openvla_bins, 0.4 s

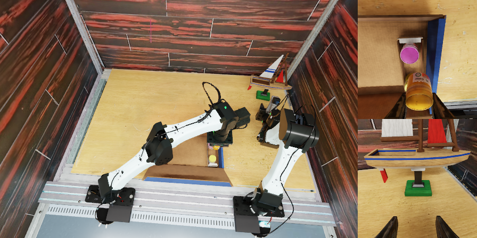R 461 -67 1020, 24 -68 69, 97 22 -12, 49. L 169 114 859, 4 53 85, 100 5 -8, 31. Camera 883, 1 -55 -84

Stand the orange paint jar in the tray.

128 128 128 128 128 128 136 128 129 129 128 128 128 53
